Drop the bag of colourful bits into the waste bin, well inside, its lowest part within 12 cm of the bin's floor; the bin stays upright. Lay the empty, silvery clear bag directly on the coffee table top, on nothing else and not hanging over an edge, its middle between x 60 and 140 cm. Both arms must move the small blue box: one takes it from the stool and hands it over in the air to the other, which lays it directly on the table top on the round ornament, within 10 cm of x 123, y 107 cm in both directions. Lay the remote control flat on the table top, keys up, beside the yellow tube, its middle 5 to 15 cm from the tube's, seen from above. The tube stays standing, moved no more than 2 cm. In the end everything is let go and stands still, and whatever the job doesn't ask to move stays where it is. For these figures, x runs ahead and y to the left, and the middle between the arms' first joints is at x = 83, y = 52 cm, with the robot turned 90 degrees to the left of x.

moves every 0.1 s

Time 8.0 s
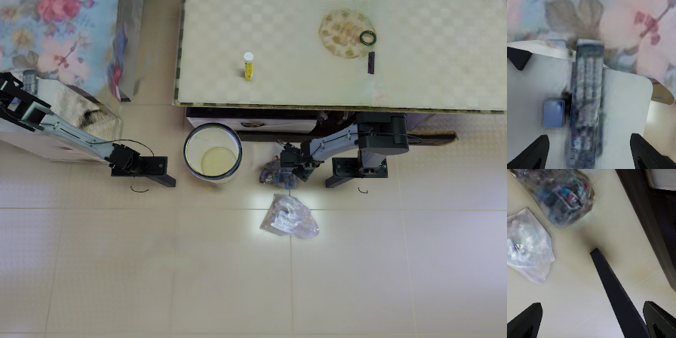C578 R556764309522597511560478577092 L273720374491588546598500518075

R487520477498502501500 L498509507503501498500
R482522474498501503500 L500508506503501498500
R480527469498499502500 L500504506503501498500
R482518475498500503500 L501502505503501499500
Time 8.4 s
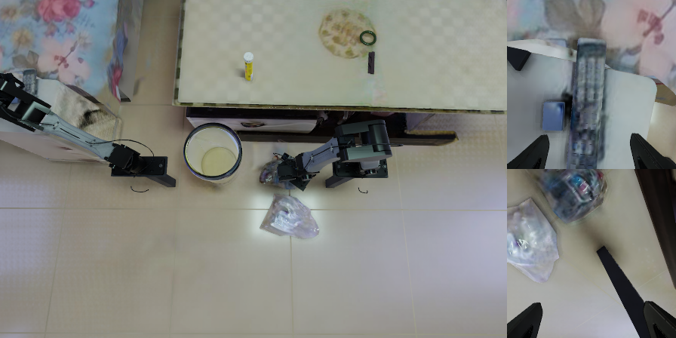C578 R554772302523597510558478579092 L273722374492589546598500518075

R480518474498500504500 L501502505503501499500
R479521472498499505500 L501502505503501498500
R479527466497498504500 L500500505
R484520474498499503500 L500500504
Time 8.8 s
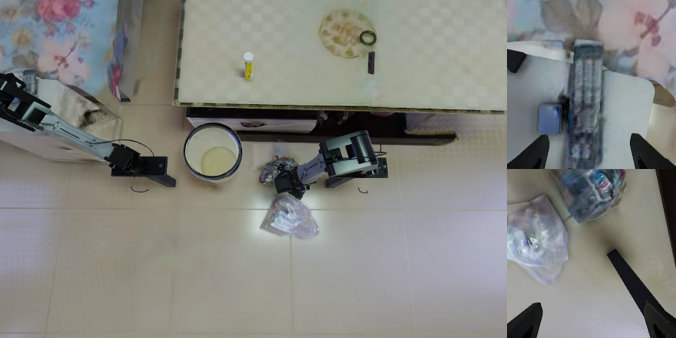C578 R551780293521597510554480582092 L273723375494588547598498517075

R485520473497499504500 L499498502
R483522470497498505500 L498495502
R483527464497497505500 L498494501
R487520472498498503500 L498496500
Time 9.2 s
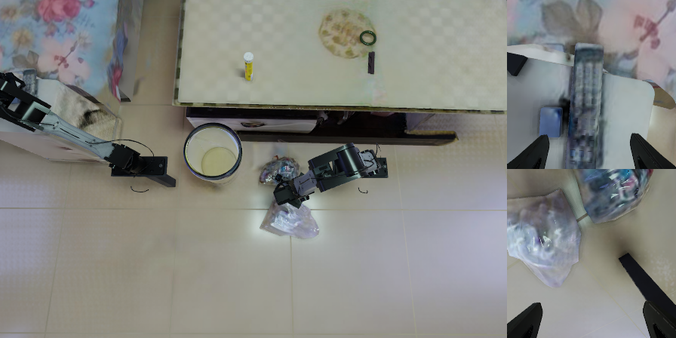C578 R550788285518598509550483585092 L273722376494587549599498517075

R488521472497498504500
R487524469497497505500
R488528464497496505500
R491521471497497504500
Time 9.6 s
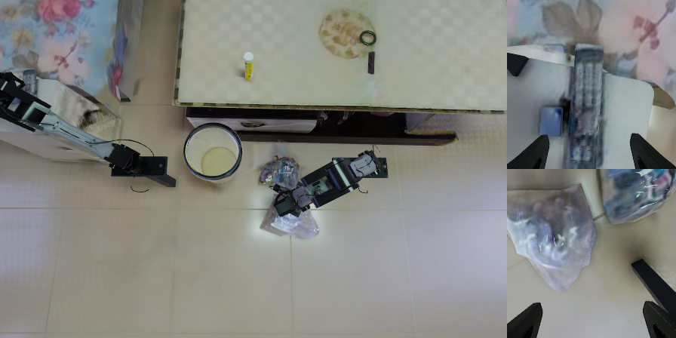C578 R548796276514599508545487588092 L273722376494587549599498517075

R491521472497498504500
R491525469496497505500
R492530464496495505500
R495523472497497504500
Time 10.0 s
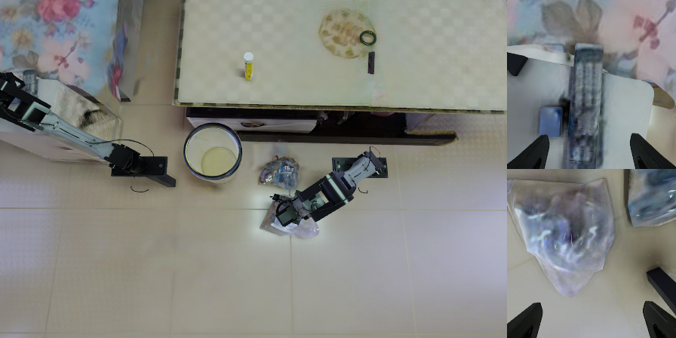C578 R548804268510599506540491591092 L273722376494587548599498517075

R495523474497497504500
R493523475496498504500
R494524475496497504500
R496521478497498503500
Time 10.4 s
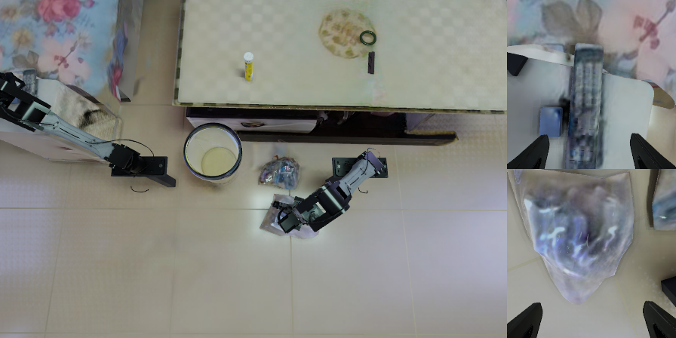C578 R548812262506600503536494593092 L273722376494587548599498517075

R496518480497498503500
R494513483497499503500
R494511487498500503500
R494511489
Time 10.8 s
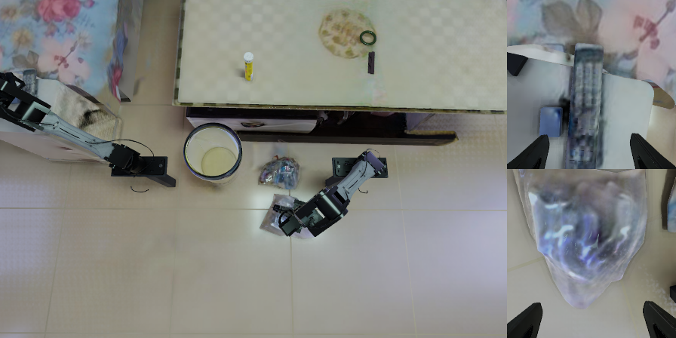C578 R548816259505600502534496594092 L273722376494587548599498517075

R495511489
R495511490498500502500
R495511490498500502500
R494511490
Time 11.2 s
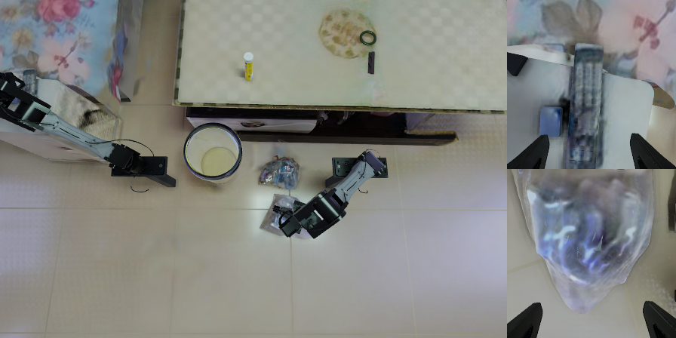C578 R549819259505600502534496594092 L273722376494587548599498517075

R495509491
R494506491
R494504492
R494503491498500502500
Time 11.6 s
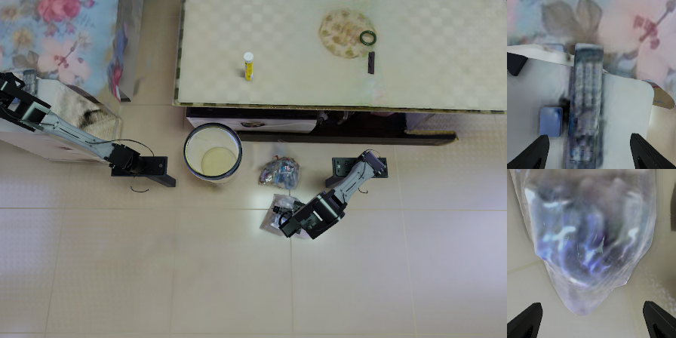C578 R549820258505600502533496594092 L273722376494587548599498517075

R495503492
R495503492
R497502494
R498501496
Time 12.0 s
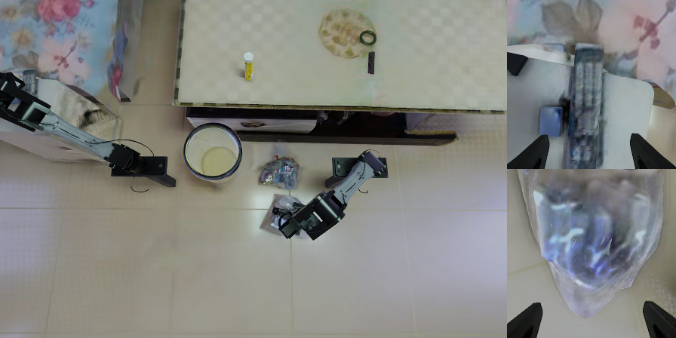C578 R548821257503600501533498594092 L273722376494587548599498517075

R499501498
hold
hold
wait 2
R497509501
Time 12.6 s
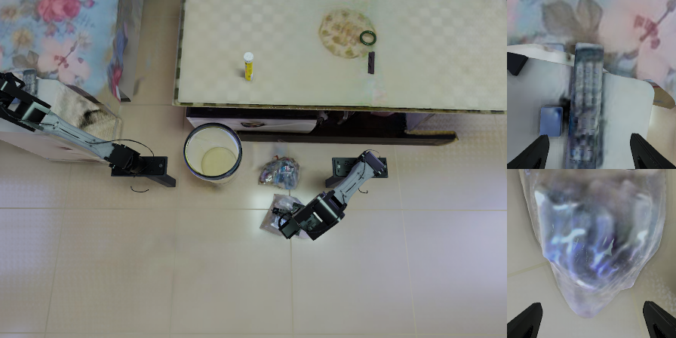C578 R547821256503600500534499594092 L273722376494587548599498517075

R493519502
R493528504500499501500
R495530506
R497527507
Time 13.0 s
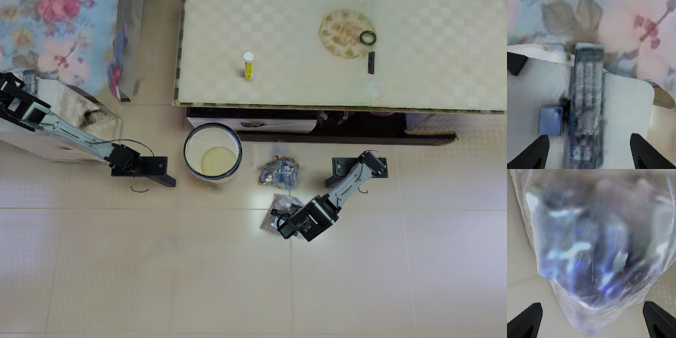C578 R546830255502600500533499594092 L273722376494587548599498517075

R497523506
R495518505
R495514505
R495510505
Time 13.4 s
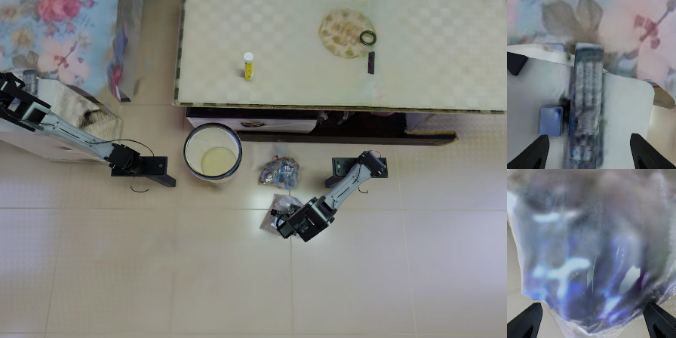C578 R546836255502600500533499594092 L273722376494587548599498517075

R496506506
R496504506
R496503506
R496503506
R496503506
R496503506
R496502506
R491502506
R485502505
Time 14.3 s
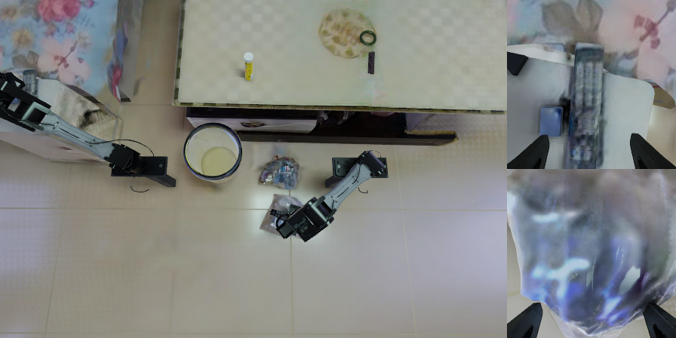C578 R546837255503600500533499594092 L273722376494587548599498517075

R471502505
R460502505
R454502505
R453502505
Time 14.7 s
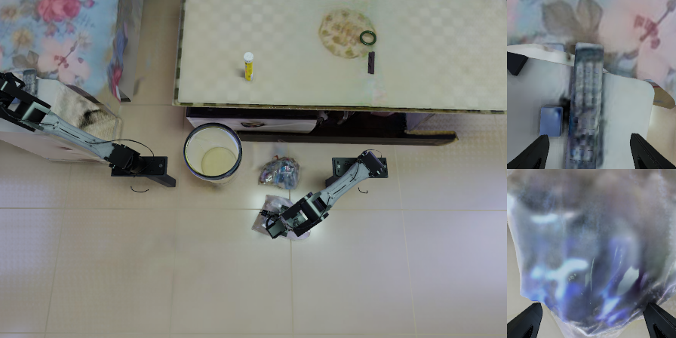C578 R533837254502600500535500594092 L273722376494587548599498517075

R471502506
R475503507
R479505509502498498500
R476505509
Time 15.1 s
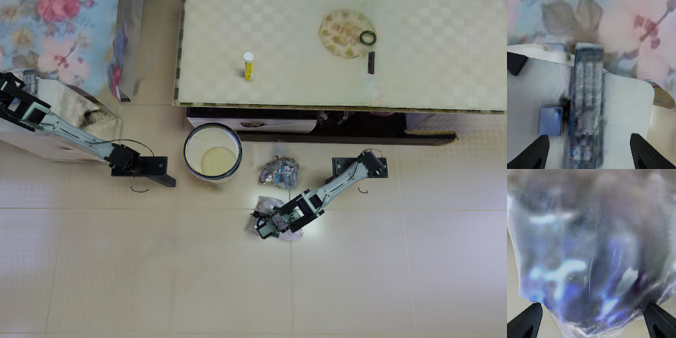C578 R524837253503600500534499594092 L273722376494587548599498517075

R481504509
R486505510
R490505510
R489505510
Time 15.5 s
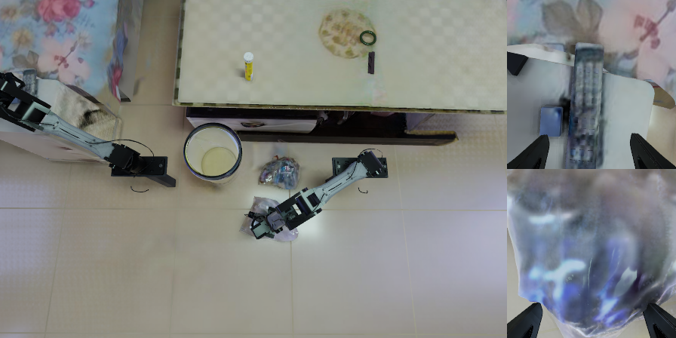C578 R519837252502600499534500594092 L273722376494587548599498517075

R489505510
R490505511
R492506511
R492506511
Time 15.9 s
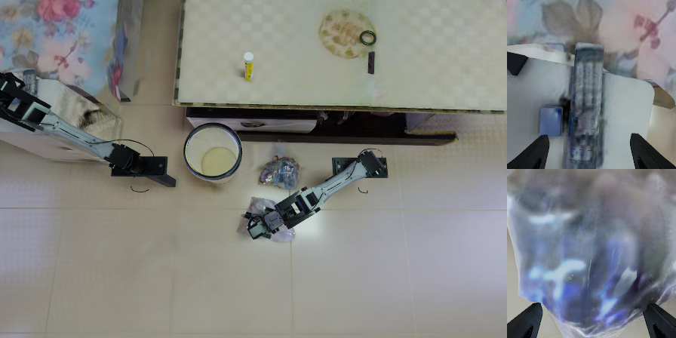C578 R516837252502600499534500594092 L273722376494587548599498517075

R492505511
R495506512
R498506512
R501506512
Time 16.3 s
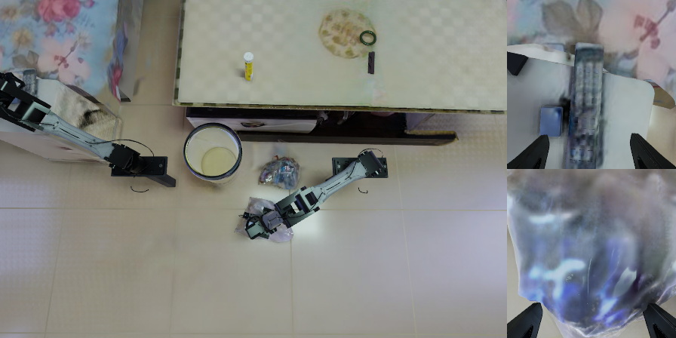C578 R513837251501600499533501594092 L273722376494587548599498517075

R502506512
R500500500500500500500
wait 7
R500498501
R500495500
R500490500
R500486500
R500476500
R499466499500499501500
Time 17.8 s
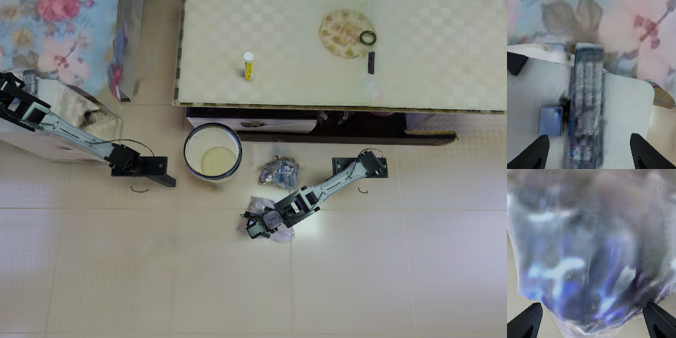C578 R516836253504600500533499594092 L273722376494587548599498517075

R499453494502493504500
R497441488504487508500
R496446484506482512500
R499457482508478514500
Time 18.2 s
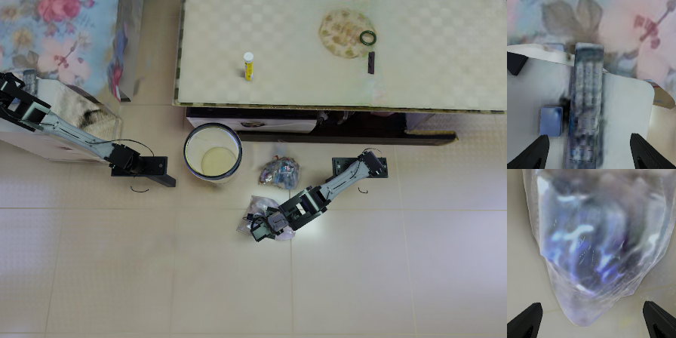C578 R519824251499600503523497597092 L273722376494587548599498517075

R506470488510477513500
R511476495512477512500
R510477497513477513493
R506475495512477514493
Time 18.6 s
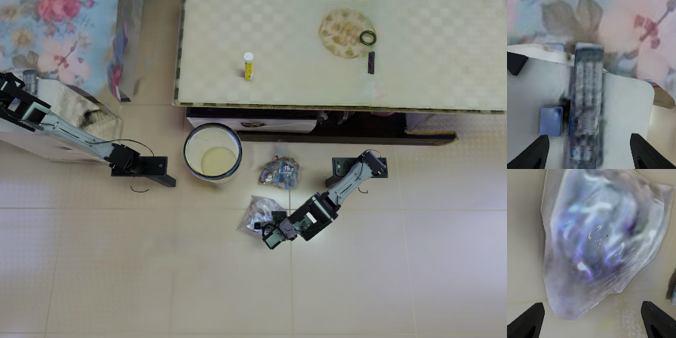C578 R525822250487599511500488599087 L273722376494587548599498517075

R504474493512477514493
R504474493513478514500
R504476494513478514494
R505477495513478515495
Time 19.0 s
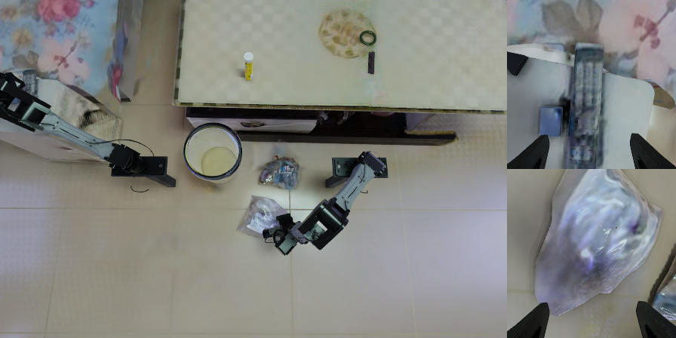C578 R530820248473595517479477595079 L273722376494587548599498517075

R505478496514479515493
R505479496515479515495
R504483495515480515493
R505487496515480515495
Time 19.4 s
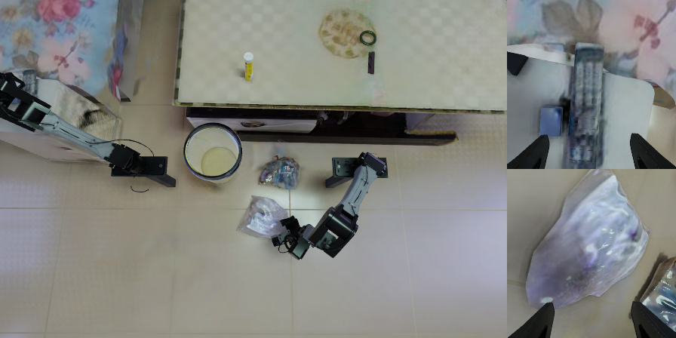C578 R534818246457588519463463585070 L273722376494587548599498517075

R508494500516481515492
R513501506518481514494
R518506512520481512492
R518506512519480511495
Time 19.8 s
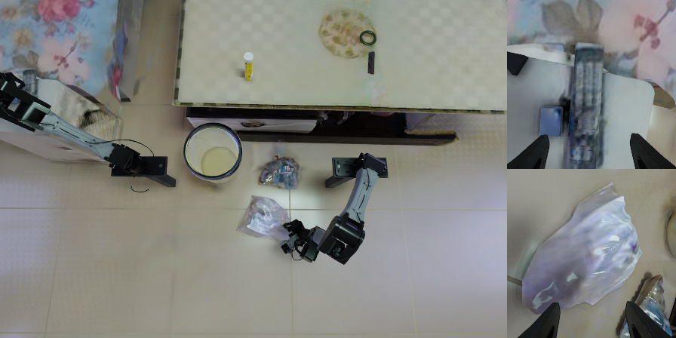C578 R538820244442579518452448571060 L273722376494587548599498517075

R517502508518479512494
R517500507517479511500
R517496508517478511500
R517494508517478511500
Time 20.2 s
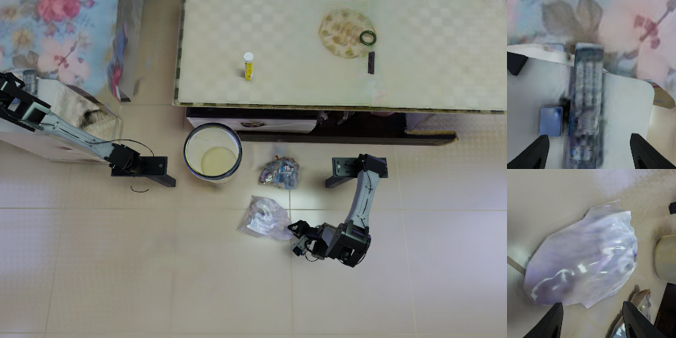C578 R544822243430571510444436553055 L273722376494587548599498517075

R517492509518478511500
R518491509518478511500
R518490510518478511500
R518489510518479511500
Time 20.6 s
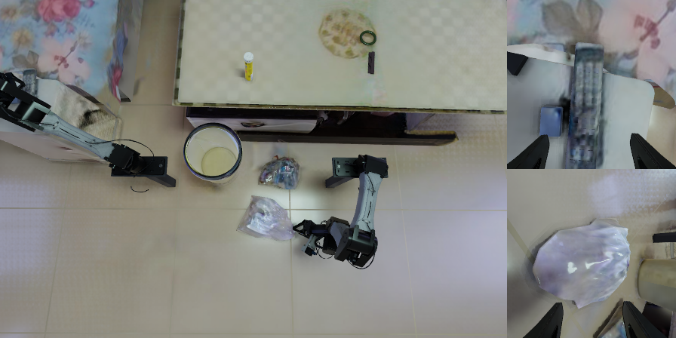C578 R549822243422563501441427535055 L273722376494587548599498517075

R518491510519479511500
R516493509518480511500
R511494509515486509500
R506497510512491508500
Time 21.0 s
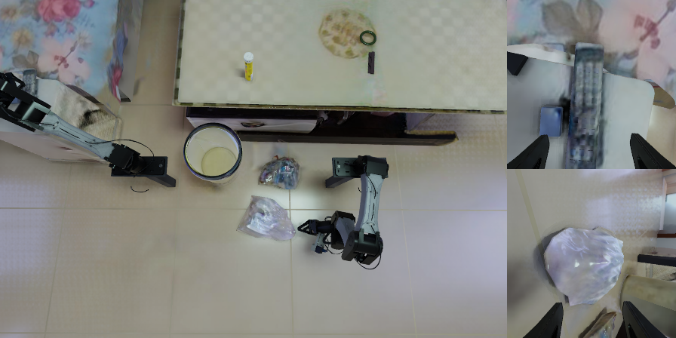C578 R555822243418556490443419512055 L273722376494587548599498517075

R503498507508494506500
R503500507507496505500
R503501505506496505500
R502501500503497505500
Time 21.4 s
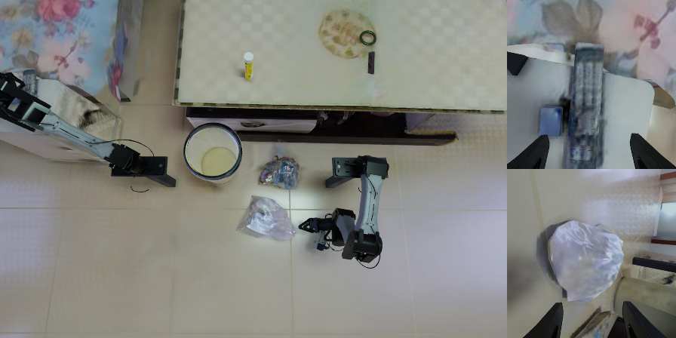C578 R556824246417554490445416504055 L273722376494587548599498517075

R502501499502497505500
R501498499502498504500
R500496499502499504500
R499494498501499503500
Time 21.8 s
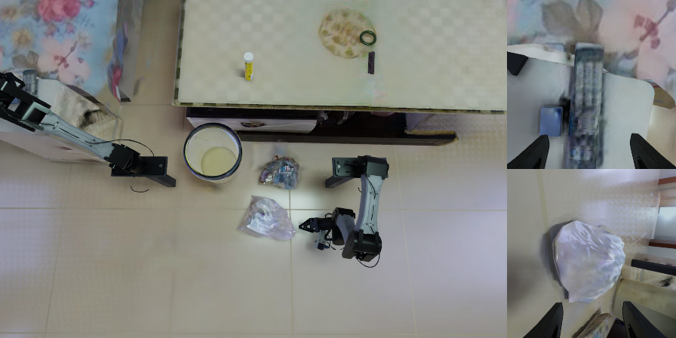C578 R556826246416553488446416501055 L273722376494587548599498517075

R499494499500500503500
R500494500
R500494500
R500494500
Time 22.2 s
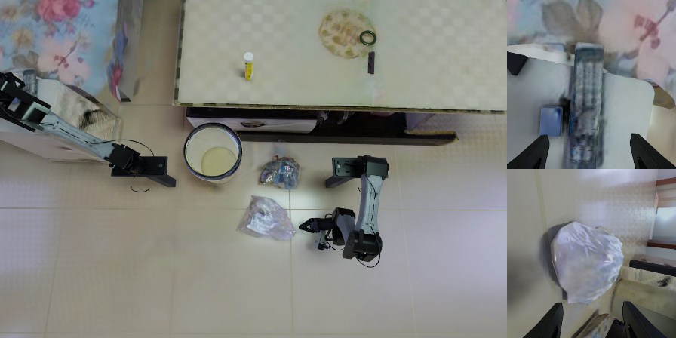C578 R556825246415552488447415501055 L273722376494587548599498517075

R500495500
R499496499
R500497498
R500498498
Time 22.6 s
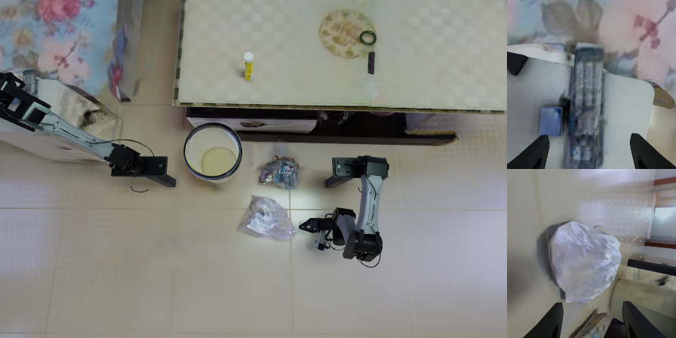C578 R556825246415551488449414501055 L273722376494587548599498517075

R500498498
R500498498
R500498498
R499498497
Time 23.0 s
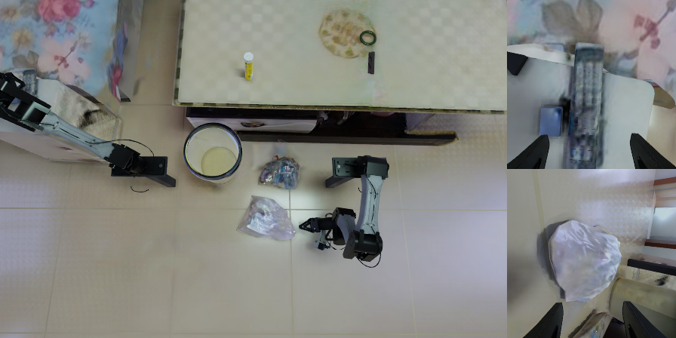C578 R556824246415551489449414501055 L273722376494587548599498517075

R499498497
R499499497
R500499497
R500499498
hold
